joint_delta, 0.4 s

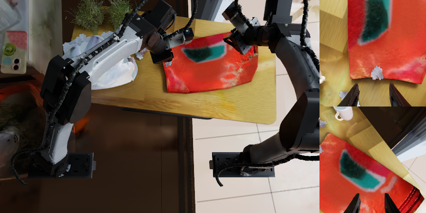R joints -2 99 73 -36 -25 -44, 416 -256 140, 45 40 -80, 73 -68 7, 37. L joints -40 128 108 -49 11 33, 377 -48 87, 14 -38 -91, -96 -27 -3, 46. Camera -2 0 871, 23 -3 -97, 0 -100 3

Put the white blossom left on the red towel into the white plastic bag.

R500500500500500500501 L493534482558497495501
